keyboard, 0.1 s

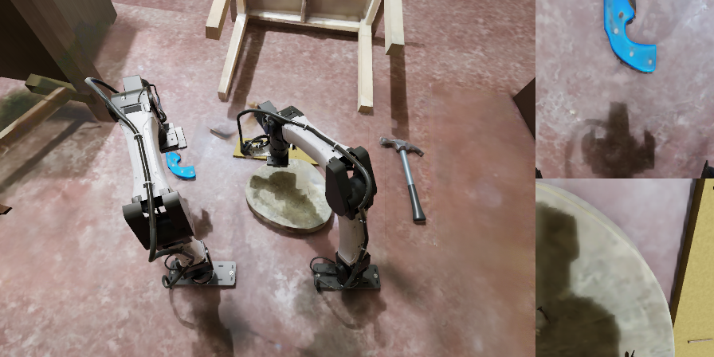R 47 808 506, -3 99 12, 5 -12 99, 1. L -278 672 453, -9 97 21, 94 1 33, 90. Camera 915, 2 88 48, 100 -2 0

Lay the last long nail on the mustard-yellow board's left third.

R> a3 w9 e4 j1 x1
